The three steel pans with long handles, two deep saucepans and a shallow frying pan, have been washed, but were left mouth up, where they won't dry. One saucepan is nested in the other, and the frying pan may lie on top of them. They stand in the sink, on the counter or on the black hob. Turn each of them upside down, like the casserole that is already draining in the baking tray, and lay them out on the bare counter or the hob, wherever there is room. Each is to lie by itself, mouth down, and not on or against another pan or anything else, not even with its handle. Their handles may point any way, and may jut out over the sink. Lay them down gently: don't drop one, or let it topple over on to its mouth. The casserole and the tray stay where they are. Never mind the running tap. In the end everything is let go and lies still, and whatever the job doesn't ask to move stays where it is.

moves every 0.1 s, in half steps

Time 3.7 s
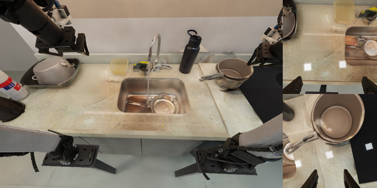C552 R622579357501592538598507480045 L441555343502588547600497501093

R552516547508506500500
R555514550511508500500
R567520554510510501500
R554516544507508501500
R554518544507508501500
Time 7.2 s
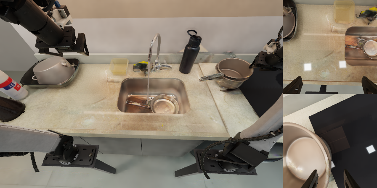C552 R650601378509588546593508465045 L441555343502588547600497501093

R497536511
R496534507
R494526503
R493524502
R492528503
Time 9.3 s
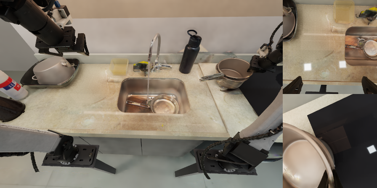C552 R649607380508589545593509465009 L441555343502588547600497501093

R506498497500500497492
R504498499499500499492
R504498499499500499492
R504498499
R504498499
R504498499
R504498499
R504498499
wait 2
R497478506506500503492 L500500500500500500468
R495458511511498508492 L500500500500500500468
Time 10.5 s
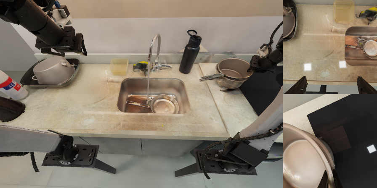C552 R649607380508589544593509465009 L441555343502588547600497501079

R489430517517496514492 L507498498497498492483
R483402523523496519492 L513498498494496486500
R482402522526496519492 L516496498494496483500
R482390519527498518492 L520494497493496479500
R479380519527498518492 L518492493491494478500
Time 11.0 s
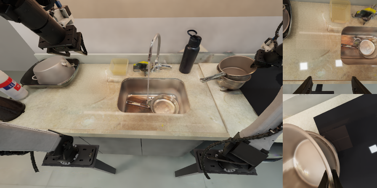C552 R648600380504590544594512467009 L443555344507589545600491502062

R479364519527500515493 L518492493490494476500
R456366511531498519493 L521492493488494475500
R428382500533496526493 L522494491488494472500
R401396487533494535493 L524494490487494471500
R404394490533496532493 L518494490490494476500
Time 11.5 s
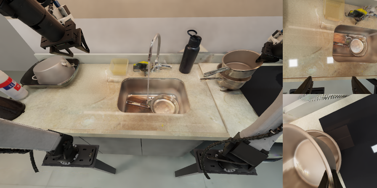C552 R645590378500589545593516467009 L446554343519589541597477507062

R397382492542496532493 L520492491490494476500
R390380496546496533493 L520492491490494476500
R375388494547494537493 L521490493488494475500
R395398507544492532493 L517492491491496480500
R417404520543494528493 L513494493493496485500
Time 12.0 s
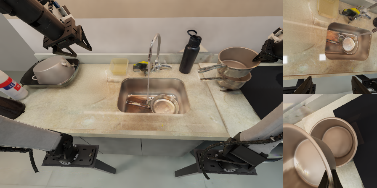C552 R633583371492586550591527468009 L449553343528588538594466510062

R414408517544494529493 L514492491491496483500
R397412506546494533493 L515492493490494479500
R375408494547492537493 L520490494488494475500
R391402506546492533493 L515492493490496479500
R414398520547492529493 L513492493493498485500
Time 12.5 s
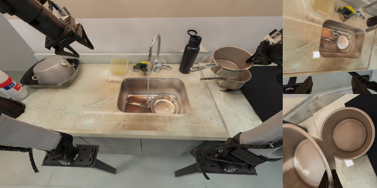C552 R621581367486583554588536470009 L452552343535587535590458515062

R413404518547492532493 L515490493491498483500
R397416506546492536493 L518488493490496479500
R374416495546490539493 L521486493488494475500
R388408506546488536493 L515490493490496479500
R411402517546490533493 L513490493491496483500
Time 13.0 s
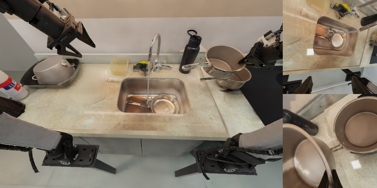C552 R610580363479578559586544472009 L454551342543585532585450518062

R413404518547490535493 L514490491491496483500
R397414509547490537493 L518488493490496479500
R375414496547488540493 L521486493488496475500
R384406502546486539493 L517488494488496478500
R386398506549486539493 L518486493488496475500
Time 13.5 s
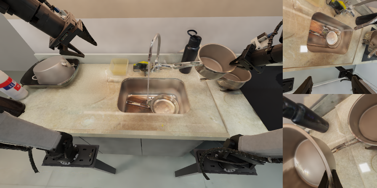C552 R598579360474572565582552475009 L457550342550582529579443523062

R387398508550488540493 L520482491488496475500
R377406501550488543493 L522480491488496472500
R393406502547486540493 L518484493488496478500
R393400505547486540493 L518484493487496476500
R391396506550488543493 L520482494487496473500
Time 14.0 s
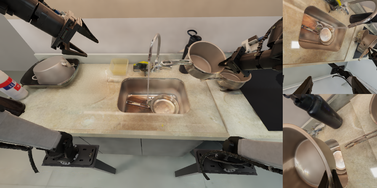C552 R583578357467563570576562480009 L459548342558577527571436528062

R381394502553488543493 L520480494485496472500
R398396502549488539493 L518480493488496475500
R407390504549490539493 L518480493487498476500
R410386507552494539493 L518478493487498473500
R400386503554494542493 L518476493485496472500
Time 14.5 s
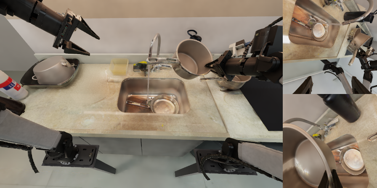C552 R569577354460554574569571486009 L462546341566571524564430533062

R411386500552492539493 L515480493487498476500
R411376503553494543493 L517478491487498476500
R411368506557496547493 L517478491485498475500
R432370510556498543493 L513480493488498478500
R421364504557496547493 L513478493487498476500
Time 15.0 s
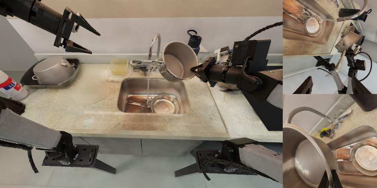C552 R552579351453546575563578492009 L464544341573565522554425539062

R445358508553498543493 L510482493490498482500
R462356513553500540493 L510486493491500486500
R475354512550496537493 L507490493494500489500
R475356512552496536493 L506490494494500489500
R445358502554494544493 L508486494490500485500
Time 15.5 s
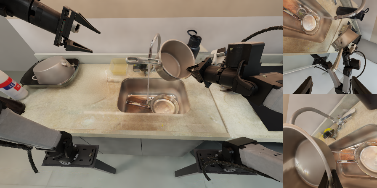C552 R549579351454542578560580492009 L465542341576561521550424541062

R445360502554494544493 L508486494490500485500
R452360501553492543493 L507490496493500487500
R472352506550494540493 L504492496494500492500
R483348512552496539493 L503492494496500493500
R482348510552496539493 L501494496497500494500
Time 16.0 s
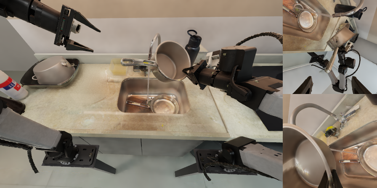C552 R545579350452540578558581494009 L465541341579559520547423543062

R480350509550494537493 L501494496
R480356509549494536493 L501496496
R451370505550492540493 L504492496494500492500
R424390501547494543493 L507486496490498485500
R432412504542496535493 L507488496491498486500
